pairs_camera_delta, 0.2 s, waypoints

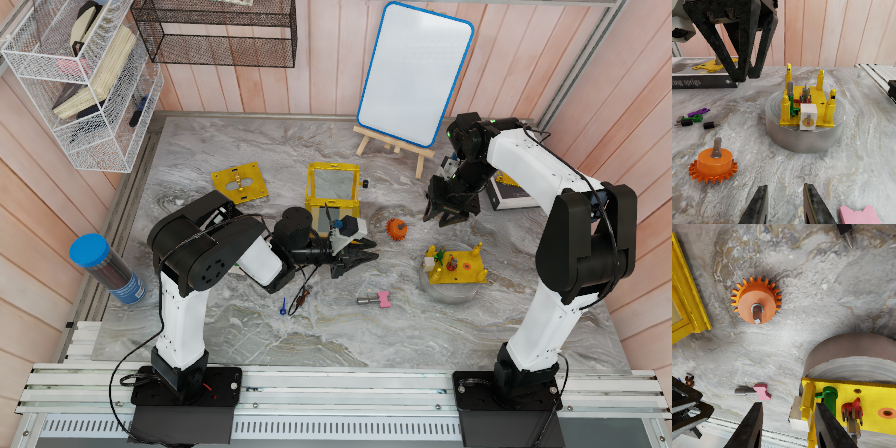R 211 -11 861, -31 56 77, 94 28 17, 31. L 77 56 851, 98 1 22, 11 84 -53, 23. Camera 839, 2 -54 -84

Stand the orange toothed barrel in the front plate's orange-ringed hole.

R: position x=-30 y=-10 z=+41 rotation rx=+14.3 ry=-13.6 rz=-9.8 grip=+1 | L: position x=-1 y=+0 z=-4 rotation rx=+0.1 ry=+1.0 rz=+0.4 grip=+1
